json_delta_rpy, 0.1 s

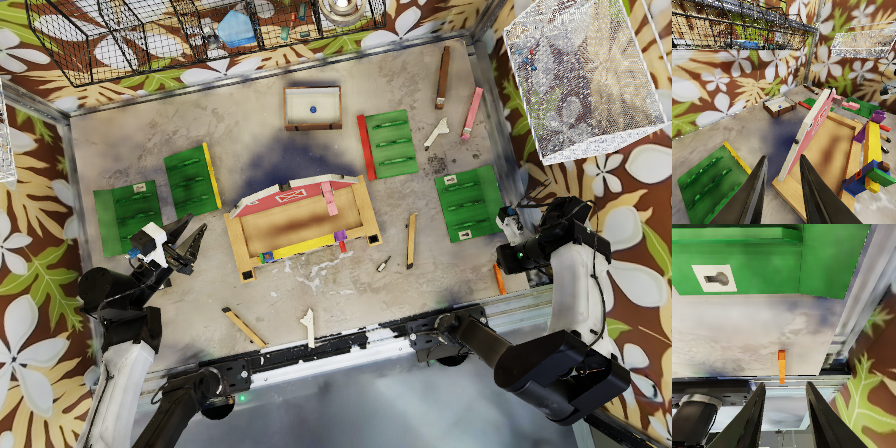R 133 -471 69, -21 -2 -98, 0 -100 2, 40. L 360 194 207, 66 -73 -17, -74 -67 7, 34. Camera 248 -70 867, 8 -2 -100, -21 -98 0

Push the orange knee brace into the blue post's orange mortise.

{"right": {"rotation": {"roll": 0.0, "pitch": 0.0, "yaw": -0.1}}}
